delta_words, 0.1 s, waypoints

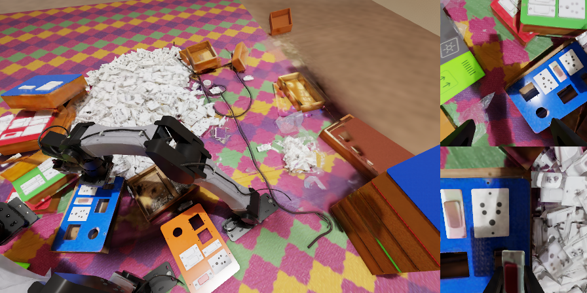R -386 619 299, -26 96 9, 4 -8 100, 23. L -472 492 105, -33 91 24, 59 1 81, 82. Camera 707, 0 82 57, 100 0 0

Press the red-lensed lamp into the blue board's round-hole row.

R right 2 down 14 near 10 tipaway 1 ccw 2 close 16 L right 0 tipaway 0 open 1
